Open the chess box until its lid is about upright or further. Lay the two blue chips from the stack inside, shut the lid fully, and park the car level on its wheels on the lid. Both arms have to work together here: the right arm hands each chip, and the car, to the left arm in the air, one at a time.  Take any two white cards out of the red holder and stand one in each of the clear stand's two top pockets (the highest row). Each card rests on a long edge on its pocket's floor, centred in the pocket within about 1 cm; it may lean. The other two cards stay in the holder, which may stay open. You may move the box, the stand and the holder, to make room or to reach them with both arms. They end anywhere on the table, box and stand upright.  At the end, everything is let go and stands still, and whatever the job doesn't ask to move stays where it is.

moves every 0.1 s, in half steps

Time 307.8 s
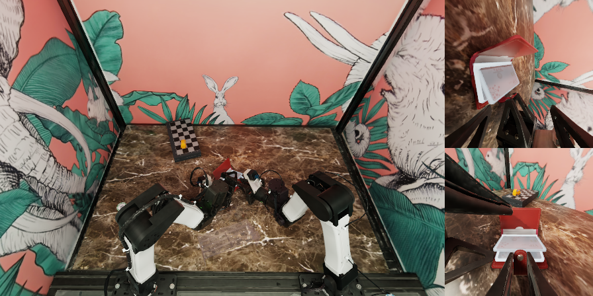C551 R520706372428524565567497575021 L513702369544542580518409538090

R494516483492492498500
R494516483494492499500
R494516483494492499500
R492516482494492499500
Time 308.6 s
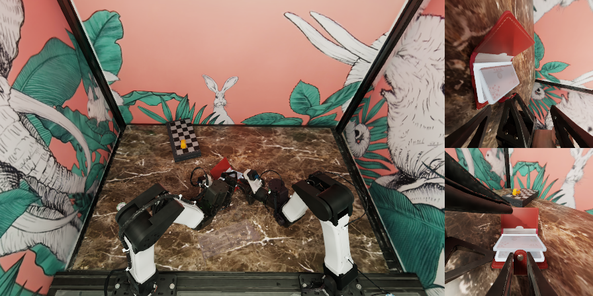C551 R521706372428524565567498575021 L513702369543542580518409538090

R492514482494492499500
R494514483494492499500
R494514483495492497500
R494512483495492497500
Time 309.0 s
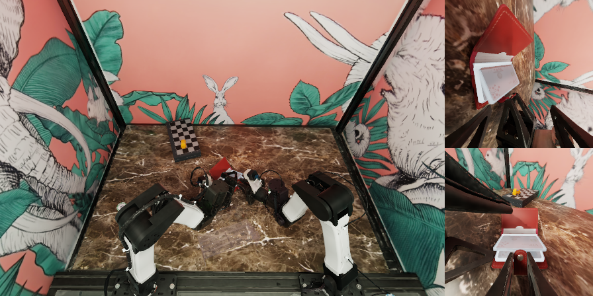C551 R521706372428524565567498575021 L513702369543542580518409538090

R492512482495492497500
R494512483495492497500
R494512483495492497500
R492512482495492497500
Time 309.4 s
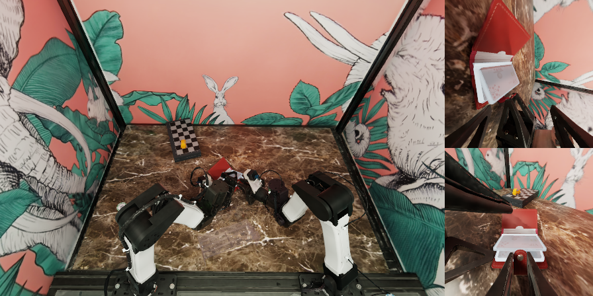C551 R521706372428524565567498575021 L513702369543542580518409538090

R492512482495492497500
R494512483495492497500
R494512483494492499500
R492512482494492499500
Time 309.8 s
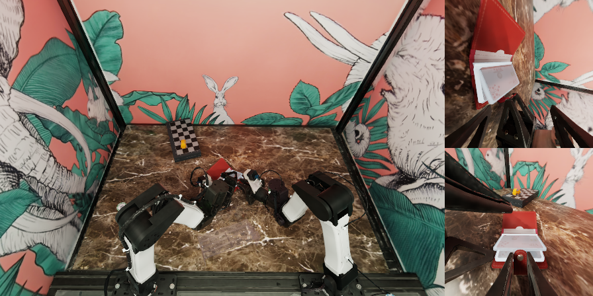C551 R521706372428524565567498575021 L513702369543542580518409538090

R492512482495492497500
R492512482495492497500
R494512483495492497500
R492512482495492497500
R494512483495492497500
R492512482495492497500 L495500488
R494512483495492497500 L491498472
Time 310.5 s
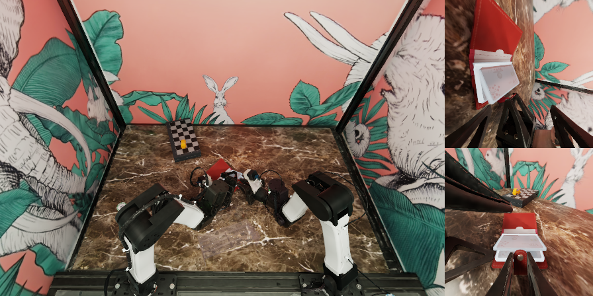C551 R521706372428524565567498575021 L513702369543542580518409538090

R492512482495492497500 L480484461
R494512483495492497500 L473472450
R495510488497496498500 L465454453
R503504499 L467452454494506503500
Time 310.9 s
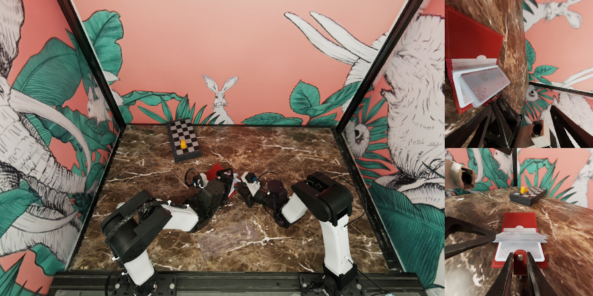C551 R518707368423525559561500579021 L509694368540537584513407534090

R512504511499508497500 L469478457481516512492
R518504517499512497500 L470508460472522525492
R516502521500502496500 L483540461460534537484
R515502522500492496500 L501548457453542542484
